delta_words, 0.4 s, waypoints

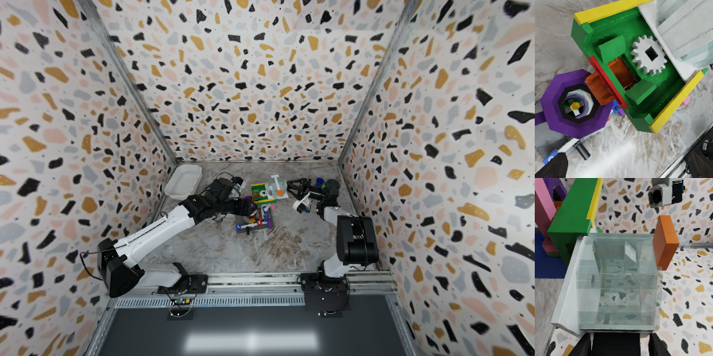R 105 644 485, -95 -3 30, 3 -100 0, 44. L -83 664 392, 59 70 41, 81 -45 -39, 93. Camera 898, 1 77 64, 100 -1 0

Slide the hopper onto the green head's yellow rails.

R left 18 near 4 tipaway 0 open 2 L away 1 tipaway 0 open 1
